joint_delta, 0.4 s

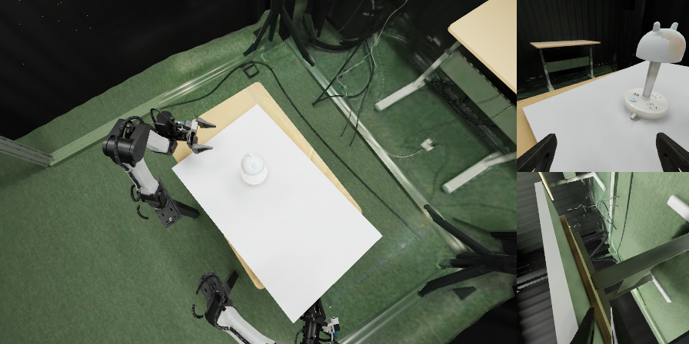R joints -59 145 83 -50 -70 -7, 320 -454 -21, 75 59 -31, -40 2 -92, 16. L joints 45 110 28 65 83 16, 326 318 122, 78 -63 -3, -63 -78 1, 94. Camera 266 -119 1051, 14 21 -97, 83 -56 0

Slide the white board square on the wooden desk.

R533420358554465535501 L500500500499495500499
